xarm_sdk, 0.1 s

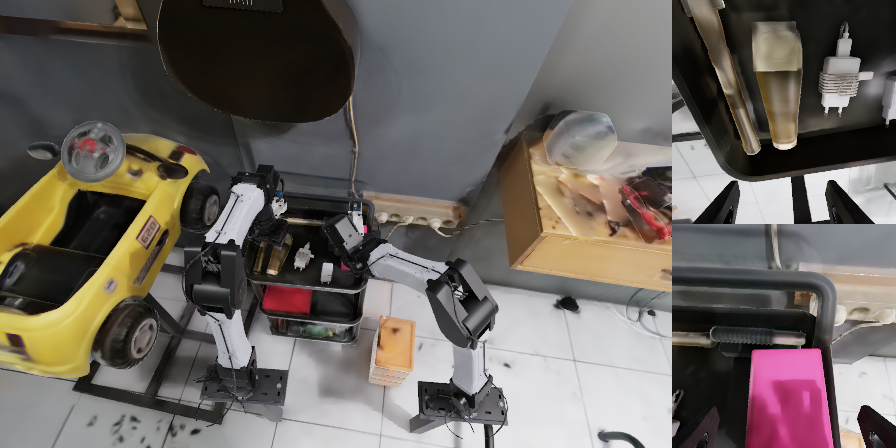R 401 18 117, 76 -1 -65, 0 -100 2, 95. L 342 249 134, -1 -1 -100, -22 -97 1, 60. Camera -163 36 992, 56 4 -83, 8 -100 1
right.set_servo_cartesian([400.9, 18.2, 116.6, 178.1, -49.1, 1.7])
right.set_gripper_position(850)
left.set_servo_cartesian([341.5, 249.1, 134.5, 179.2, 0.7, -13.0])
left.set_gripper_position(543)

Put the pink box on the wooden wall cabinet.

right.set_servo_cartesian([399.4, 19.9, 108.2, 178.1, -48.8, 1.8])
left.set_servo_cartesian([341.5, 249.1, 134.5, 179.2, 0.6, -13.0])
left.set_gripper_position(536)
